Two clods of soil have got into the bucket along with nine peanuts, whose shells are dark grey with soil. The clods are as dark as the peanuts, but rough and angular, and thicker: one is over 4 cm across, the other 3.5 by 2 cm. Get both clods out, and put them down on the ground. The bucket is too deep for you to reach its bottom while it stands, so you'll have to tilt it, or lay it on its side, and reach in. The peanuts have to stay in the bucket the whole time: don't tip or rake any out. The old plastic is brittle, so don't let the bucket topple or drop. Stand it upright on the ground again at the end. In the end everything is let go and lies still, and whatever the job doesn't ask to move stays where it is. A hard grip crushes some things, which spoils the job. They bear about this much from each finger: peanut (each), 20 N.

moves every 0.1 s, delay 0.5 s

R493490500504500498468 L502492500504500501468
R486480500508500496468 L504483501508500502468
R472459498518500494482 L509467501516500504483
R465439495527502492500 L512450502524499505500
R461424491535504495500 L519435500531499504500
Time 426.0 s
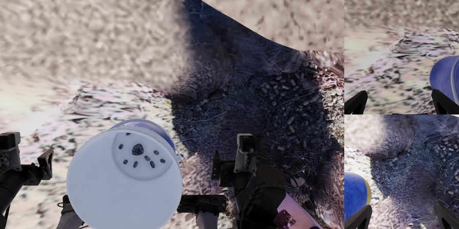C594 R545663213502588547600498499092 L405665216501589546600501497092

R462420489538507499500 L523426499535499502500
R466433489533509505500 L531428498535501498500
R468445490529509508500 L535433497534503495500
R472460491523509509500 L539445495529506493500
R475469491519507508500 L540454494524507491500
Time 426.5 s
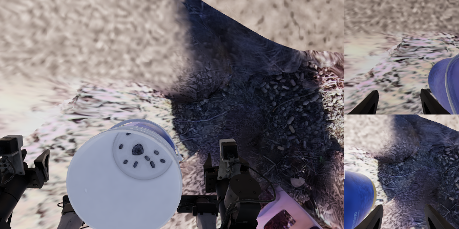C594 R532655212503582557600492506060 L409659216500584554600503494060

R482476492516507507500 L535469495518507492500
R487482493514507506500 L531480497513507493500
R493486495511507505500 L522486499510504494500
R496488497509507504500 L517485499509503494500
R503488500508507504500 L507484500508500495500
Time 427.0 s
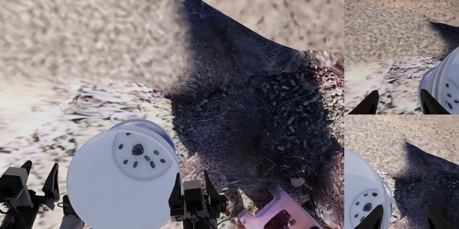C594 R511638206496561579599492511060 L425640212510560579599504484060

R505490502506507504500 L501484500507499496500
R506492503505506503500 L498485501507498496500
R505492502505505503500 L498486501506498496500
R504493502504504502500 L498486500506498496500
R504493502504503502500 L498487500506498497500
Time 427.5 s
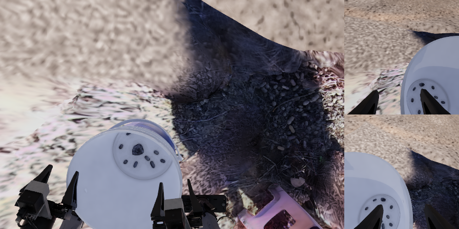C594 R503634203493552585599494512060 L438637210523553582596501472060

R503494501503503502500 L498488500505498497500
R503495500503502502500 L499492500504499498500
R502497499 L500496501
R502498499
hold
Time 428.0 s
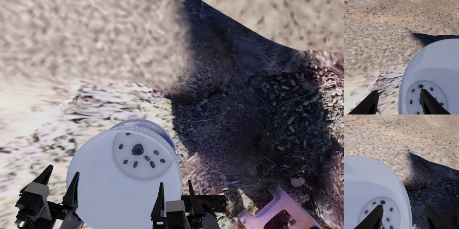C594 R504634203496550586600495508060 L438636210524551583596500472060

L501502500
L501502500
L500502500
hold
hold
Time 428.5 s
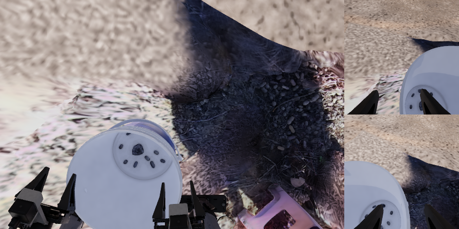C594 R505632203497547588600497505060 L438633210524546585596499473060

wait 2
R500504499499501499500 L501504501
R501507497498502499500 L502508501499500500500
R503513495497504499500 L503515502498500500500
R507518493497506499500 L503517502498500500500
R510526491496508497500 L503520501
R513529489496510497500 L503521501500500499500
R514524491497509497500 L502515501
R514519493497509497500 L501507502
R513511495498506497500 L501499502502499498500
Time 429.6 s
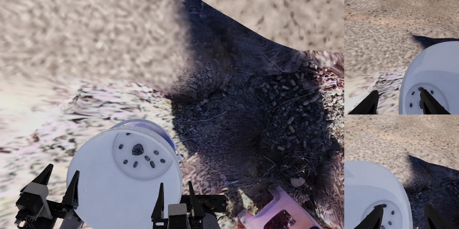C594 R503633203497547588600498504060 L438638211524550584596500473060

R511506495499504497500
R510505496499503496500
R509504496499502496500
R509504496498502496500
R509504496498501496500
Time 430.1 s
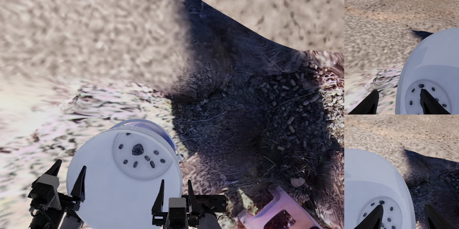C594 R504642201504550586600498497060 L439646211524551583596499473060

R508503496498501496500
R506502497499501497500
R503501498
hold
hold
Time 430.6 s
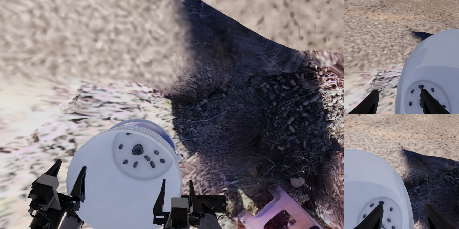C594 R505643200506550586600498495060 L439646211524551583596499473060

hold
R499499501
R499499501
R499499501
R499499501
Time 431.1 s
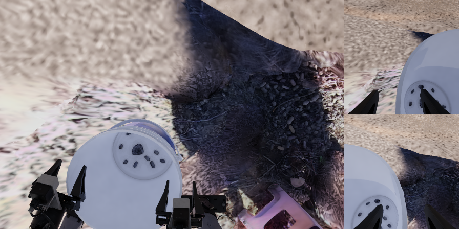C594 R507643199508551586600495494060 L439646211524551583596498474060

R499499501
hold
R499499501
R499499501500499500460 L500499500500500500460
R499499501500499500460 L500499500500500500460
R498498501500499501460 L500499500500500500460
R502498499500500499478 L497503498499500502479
R502499498499498497484 L500503497499503503489
R501502497498497495489 L501503498499503503489
R501502497498497495489 L502504498499503503489
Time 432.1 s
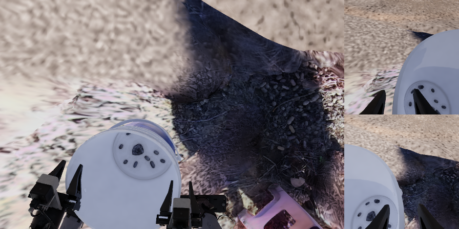C594 R507644199508551586600495494031 L440645211524550583596498473031

R500502498499497495489 L502504498499503503490
R501500499499497496490 L502502499499503502490
R502500499499497496490 L503501500499503502490
R503496502499498497490 L504495501499503502490
R505492504499498498490 L505489502500503502490
R507486507499499500490 L506481505501503502490
R507481509500500504490 L506474509
R506478511502502508490 L505471510
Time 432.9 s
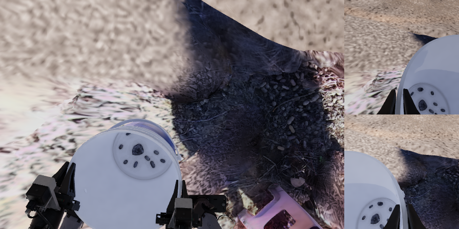C594 R507642200508550586600500491012 L439644212522549584597497476012

R504477510504502510490 L503467509505499498490
R502478508505502510490 L500469507506497497490
R499479507506502510490 L498470505507497496490
R498480506506502510490 L496472504508497496490
R498482505506502510490 L496474503509497496490
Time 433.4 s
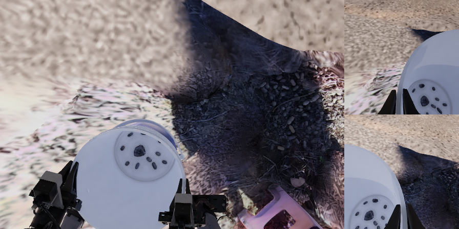C594 R510642201509555583599491495010 L442644213524555580596501471011

R497483505507502510490 L496474503509497496490
R497483505507502510490 L496474504509497496490
R498482505507503510490 L496474504509497496490
R498483505507503509490 L496474504509497496490
R497484504507502509490 L497477504509497496490
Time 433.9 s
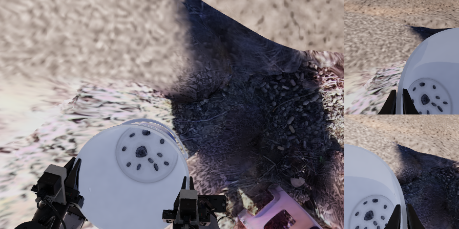C594 R511640203509557582599492494010 L443642215523559578595501470010

R498488503506502509490 L498481504508498496490
R499491502504503508490 L499484504507498496490
R499492502504503508490 L499486504506499496490
R499492502504503507490 L500486504506499496490
R499493502504503507490 L500487503506499496490
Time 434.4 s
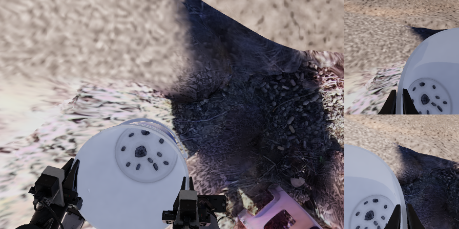C594 R511639203508556583600493495010 L443640214523558578596502471010

R499494501503502507490 L500489503505499496490
R499496501502502506490 L500491502504499496490
R499498501501502504490 L500494501502498496490
R499500501500502503490 L500497500501498497490
R500502501 L500499501500498497490
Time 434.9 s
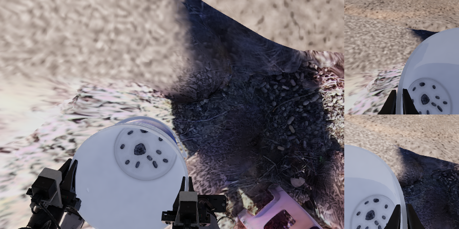C594 R510638204507554584600494495010 L442639215523556580596502471010

R500502501 L501499501500498497490
R500502502 L501499501500498497490
R500502502 L501499501500498497490
R500502502 L501499501500498497490
R500502502 L501499501500498497490
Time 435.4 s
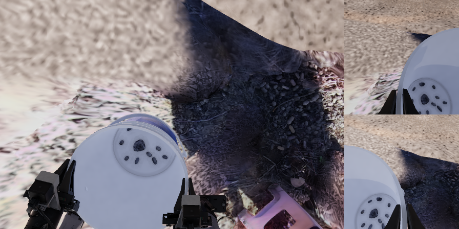C594 R510636204505553585600498495011 L442637215523553582596503471010

R500502502 L501499501500498497490
R500502501 L501499501500498497490
R500502502
R500502501
R500501501
R500501502
R501500506500500499490 L501498504
R502500510500499499490 L502498506500499500490
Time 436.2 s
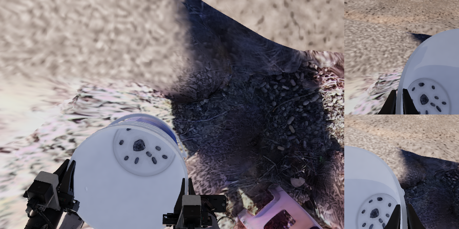C594 R510636204505553585600500495011 L442636215523552582596502472011

R504498519500497499490 L503497511500497500490
R505497528501494497490 L505495516501495500490
R507495542502491496490 L506493523501492501490
R506493552503488496490 L505489527502490502490
R505492564504484496490 L504488532503487502490
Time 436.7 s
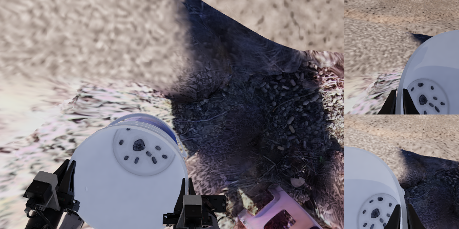C594 R510636204504553584600501494011 L442636215523552582596500473011

R503491570505481496490 L504487533504485502490
R503490572506479495490 L505488533504484502490
R503489571506478495490 L506487533504484502490
R502491568507478495490 L506490531504485502490
R500495564506478495490 L505494529503485502490
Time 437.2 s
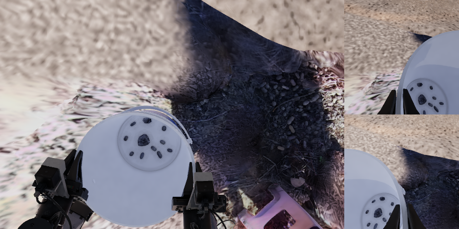C594 R515637215500557582600504497012 L446638222518555582598499480011

R499502555505480496490 L505499524502487502490
R499504548504481496490 L505502521501489503490
R498506537504483496490 L504504515501491503490
R497507529504485496490 L502505512501492503490
R495507522502488496490 L499506511499495503490
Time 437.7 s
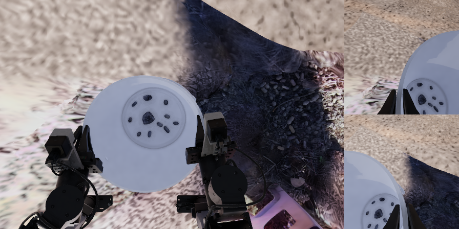C594 R519638243485557581599506514012 L451638236501554584600499500011

R494509521500490495490 L497511516497497504490
R494510521498491495490 L498515519495499504490
R494511517497492495490 L497518520493501506490
R495512514496493495490 L498519518492502507490
R495513510496494495490 L498520516491503508490
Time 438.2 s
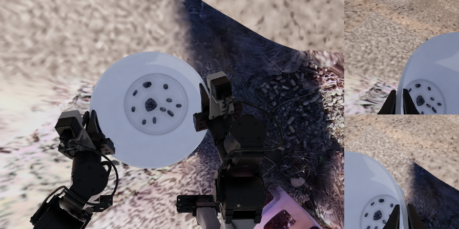C594 R521641260475555579596506527013 L454640243491553584599498512011

R495513505496494495490 L498520511491504509490
R495513500496494495490 L498520506491504510490
R495513497496494495490 L498519503491504510490
R495513497496494495490 L498519503491504510490
R495513497496494495490 L498519503491504510490
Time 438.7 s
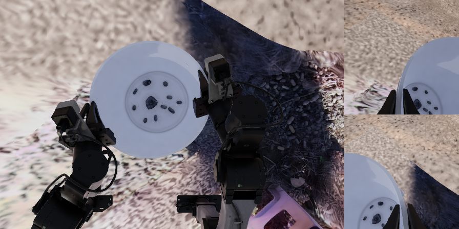C594 R520642268472556578595506529013 L454640248489553584598493517012

R495513496496494495490 L497519503491504510490
R495513496496494495490 L498519502492504510490
R495513495496494496490 L498519501492504510490
R496513495496494496490 L498519500492504509490
R496513495496495496490 L498519500492504509490
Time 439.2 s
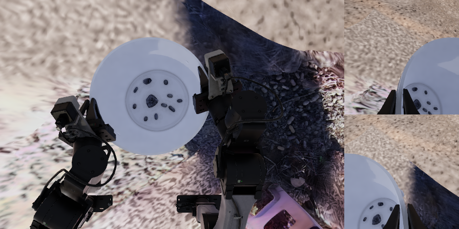C594 R520641269472556578595506529013 L454640250490553584598492517012

R496512495496495496490 L498518499493503509490
R497512495495496497490 L499518498493503509490
R499512495495498499490 L500518497493502508490
R499512496495499500490 L500517497494502507490
R499512497495499500490 L500517497494501506490
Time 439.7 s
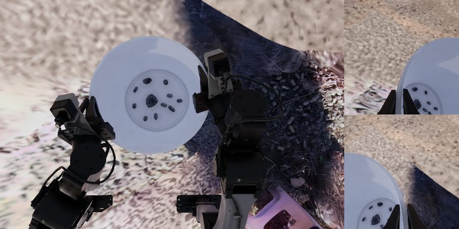C594 R520641270472556578595505530012 L454640251490554584598492517012

R499512497495500501490 L501516497494501505490
R499511497495500501490 L501516497494501504490
R500510498496501501490 L501515497494501504490
R500510498496501501490 L501515497495501503490
R500510498496501501490 L502514497495501503490
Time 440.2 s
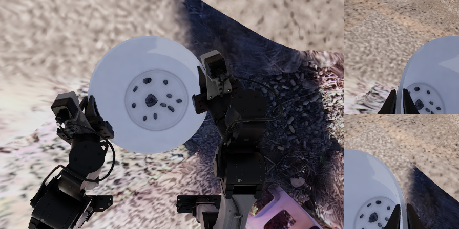C594 R520641269471556578594501534011 L453640251489554584599496515011

R500510498496501501490 L502514497495501502490
R501510499496501501490 L503513498495501501490
R501509499496501501490 L503513498495501500490
R501510500496501501490 L504513497495501500490
R501510499496501501490 L504513497495501500490
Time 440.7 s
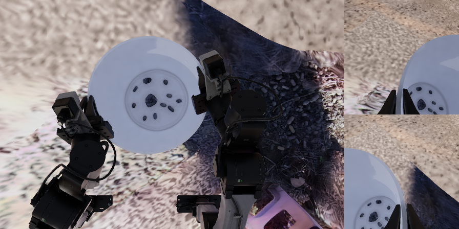C594 R519641269471556577594501535011 L453641251488554583599499515011

R501510499496501501490 L504513498495501500490
R501510500496501501490 L503513498495501500490
R501510500496501501490 L503513498495501500490
R501510500496501501490 L504513497495501500490
R501510499496501501490 L504513497495501500490
R500505500498501501490 L502506499498500500540
R500499500500500500490 L499500500500500500540
L501492498502501500539
L502480494504502499512
R501500502 L504468491507504498506
R501500502 L505455488510506497500
R500499501501501500490 L503442481513509495500
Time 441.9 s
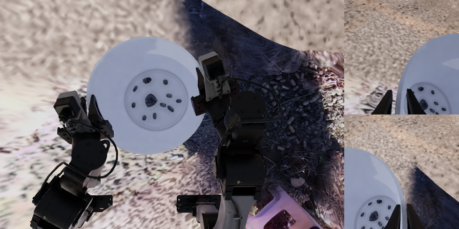C594 R519641268470556577594501535011 L452642252486554583599501516035

R499498499502501499490 L502430473515511492500
R497497497504502499490 L499427466516515490500
R495495495506502499490 L499425458516519487500
R494491492507503498490 L499429453515522485500
R489488488508503497490 L499433450515524484500
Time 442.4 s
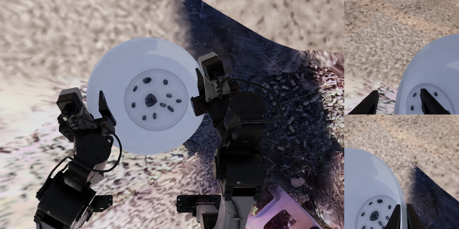C594 R519641268470556577593501535011 L452641253484553583598503517060

R479484484510499495490 L500443452514524485500
R471481480512495493490 L504450455514525485500
R463478476513494492490 L509453456515526485500
R454474472514491492490 L510453456516526485500
R446471467515488492490 L510453454518526485500
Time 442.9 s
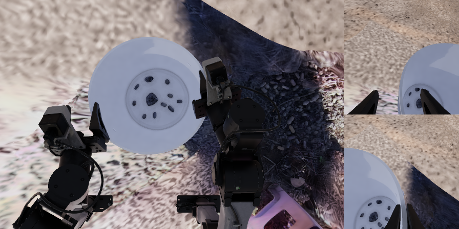C594 R521641266476555580596500529011 L452629246497547588600496505060

R443471465515487491490 L510452453519525485500
R443473463515486491490 L511454455520524486500
R444475462514486491490 L511454457520523487500
R447478461513487491490 L511455461520520488500
R450481462512488491490 L510456464519518489500
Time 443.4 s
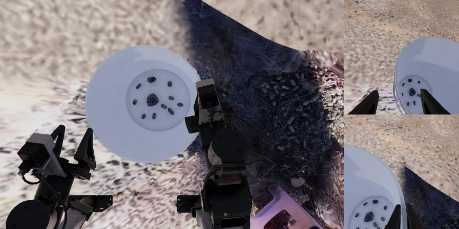C594 R518637257488550586597488520010 L450627234518547587598485487060

R454485464511489492490 L510455468519516491500
R458488466510489493490 L507455470518514492500
R464491471508490494490 L506454473518512492500
R467493474507490495490 L504455475517510493500
R471495479505490496490 L504454476517509493500
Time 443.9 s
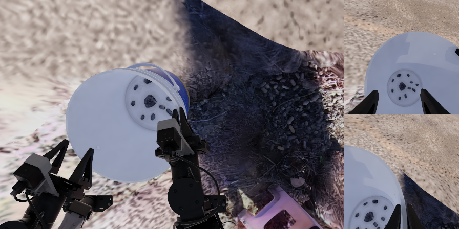C594 R504629244491539592594472520010 L451628225536541583593477471060

R474496481504490496490 L503454477517509493500
R476497485503490497490 L503455477517509493500
R478498486503489497490 L502455477516508494500
R480498489502489498490 L502459479515507494500
R481499491502489498490 L502469485511505496500
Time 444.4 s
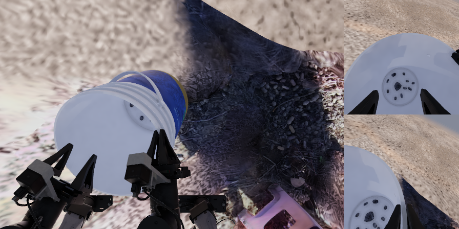C594 R495625233493530595591462518010 L452628223542539582590475465060

R482499492501489498490 L502479492507504497500
R482499492501489499490 L502489497503502499500
R482499493501489499490 L501495500
R482499493501489499490
R482499493501489499490 L500502502
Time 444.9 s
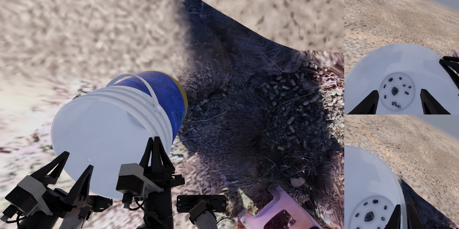C594 R492625230494528596590460517010 L452621219548529583587475458060

R482499492501489499490 L500504502
R482499492501489499490 L500504502
R482499493501489499490 L500503502
R482499493501489499490 L500503501
R482499493501489499490 L499502500
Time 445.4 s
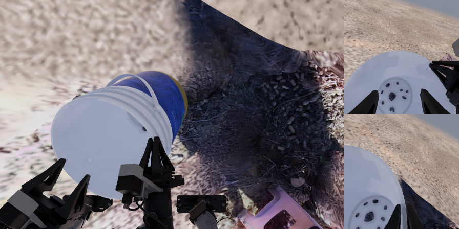C594 R492625230495528596590460517010 L453616217551523583585476454060

R482499493501489499490 L499502500
R482499492501489499490 L499502500
R482499492501489499490 L499502500
R481499489502489498490
R480499485503489498490
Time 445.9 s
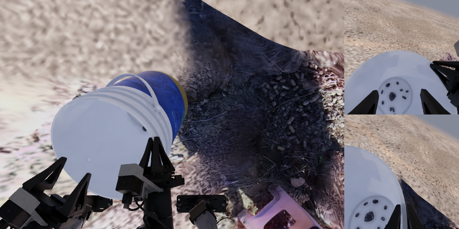C594 R492625230495528596590460517010 L453617218551524583585476454060

R478499480505488497490
R478499476506488497490
R477499477506488497490
R478500479505488497490
R480500485503489497490
R481500490502489498490
R483499492501489498490
R483499493501489498490
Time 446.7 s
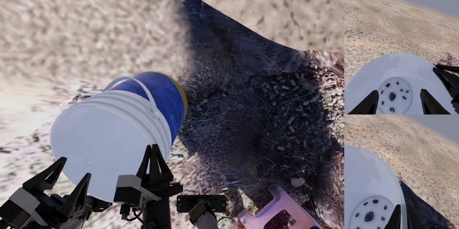C594 R491624226494523597589458516010 L453617218551524583585476454060

R483500493501489498490
R483499493501489498490
R484500494501490498490
R485500495500490499490
R486501495500491499490
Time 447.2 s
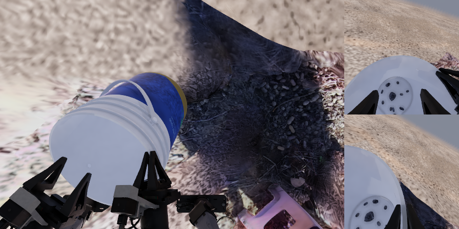C594 R490624223494521598589457515010 L453617218551524583586476454060

R489501496500492500490
R492501497499494500490
R494502498499496501490
R496502498499498501490
R498502499
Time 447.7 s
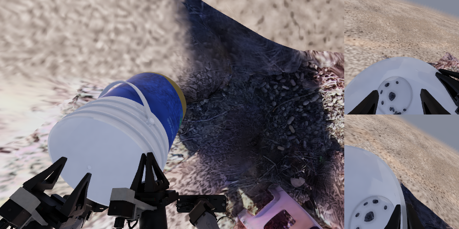C594 R488624222491520598587455518010 L453617217551524583586476454060

R499502499
R499502500
R500502500
R500502500
hold
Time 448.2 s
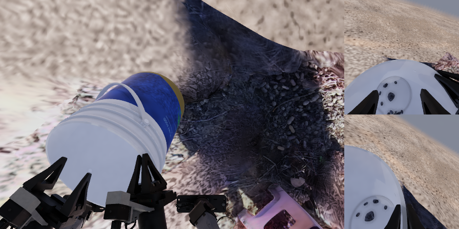C594 R486624221486519597585453522010 L453617217551524583586476454060

R500502500
R500502500
R500502500
R500502500
R500502500
R500502500 L502510502499501504500
L504522504498502509500
R500502500 L507545507496504519500
R500502500 L510568511493506528500
R500502500 L513586512490509533500
R500502500 L514593512489510536500
R500502500 L515597514487511534500
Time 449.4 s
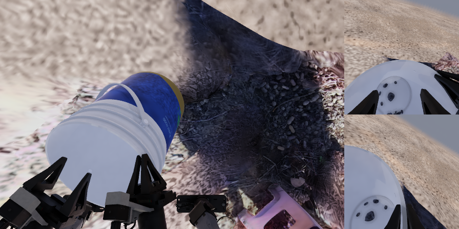C594 R486624221485519597585453522010 L453617218551524582586477454060

R500502500 L516597514485512532500
R500502500 L515595516484510527500
R500502500 L516593517483509524500
R500502500 L515589517483506519500
R500502500 L515582517485505516500
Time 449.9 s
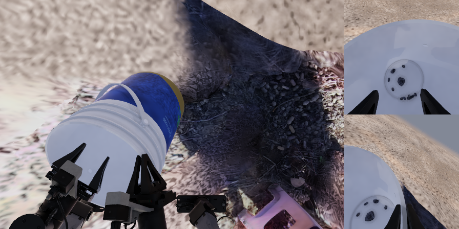C594 R486624221485519597585453522010 L458641221548547574585498447060

R500502500 L513568517489503511500
R500502500 L513555517492502508500
R500502500 L512539515495501505500
R500502500 L511531513497501503500
R500502500 L507520508
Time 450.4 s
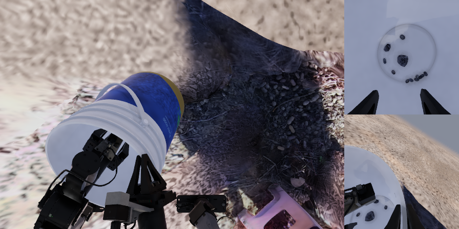C594 R486624221485519597585453522010 L464676227536576554577509437060

R500502500 L505512505
R500502500 L504509502
R500502500 L503509501
R500502500 L502510500
R500502500 L502510500
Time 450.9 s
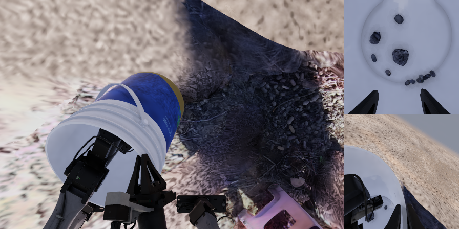C594 R486624221485519597585453523010 L468693233530584545576508435060

R500502500 L502510499
R500502500 L501509499
R500502500 L500506499
R500502500 L499502500
R500502500
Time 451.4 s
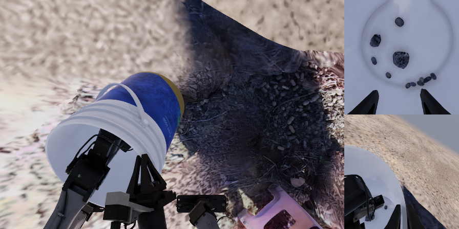C594 R486624221485519597585453523010 L468693234530584546576508435060

R500502500
R500502500
R500502500 L503507504
R501502500 L506514509
R500502500 L512528519
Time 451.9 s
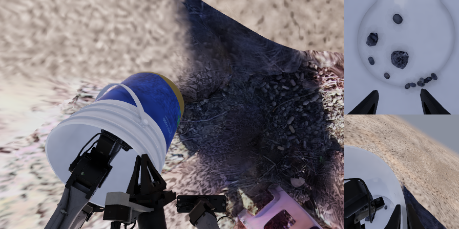C594 R486624221485519597585453523010 L469696234529584545575508435060

R500502500 L517539526499499501500
R501502500 L518541527
R501502500 L518537526
R500502500 L514522521503499498500
R500502500 L511512517504499497500
R500502500 L507503511503499497500
R501502500 L504500506502499498500
